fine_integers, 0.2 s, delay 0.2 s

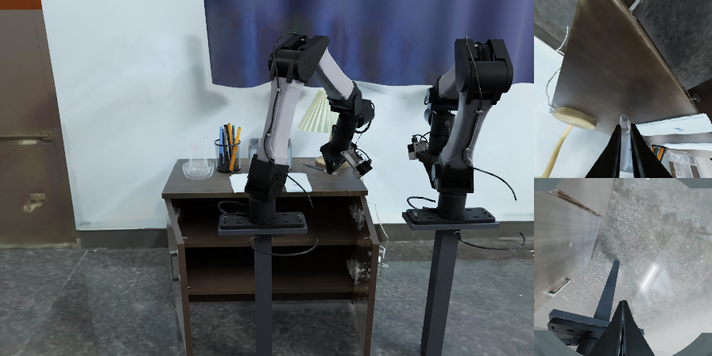R 148 -246 224, -1 1 -100, 33 -94 -1, 0. L 303 10 217, 37 14 -92, -67 73 -16, 13. Camera -1026 257 691, 94 -4 -35, -4 -100 -1
14761,-24553,22396,-30885,-5315,62,0,30276,1006,21725,-10318,25305,-140,1329

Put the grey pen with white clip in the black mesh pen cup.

14779,-24551,22420,-30874,-5335,80,0,29025,1020,26015,-13638,23571,-2250,764
